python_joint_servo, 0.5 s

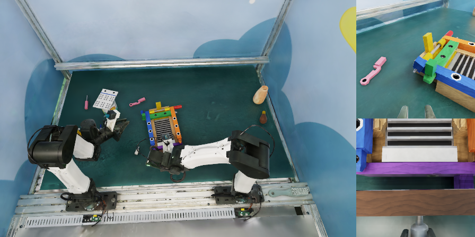R joints 75 94 51 -32 27 60, 160 -20 55, 50 10 -86, 18 -98 -1, 16. L joints -2 98 17 63 42 12, 338 181 94, 68 -69 -24, -71 -70 0, 16. Camera -196 -40 946, 54 -3 -84, -5 -100 0
right.servo_j([1.306, 1.645, 0.898, -0.561, 0.476, 1.049])
right.gripper.move(0.016)
left.servo_j([-0.037, 1.717, 0.289, 1.104, 0.727, 0.210])
left.gripper.move(0.016)

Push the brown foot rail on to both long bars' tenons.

right.servo_j([1.294, 1.655, 0.895, -0.545, 0.496, 1.049])
right.gripper.move(0.000)
left.gripper.move(0.015)
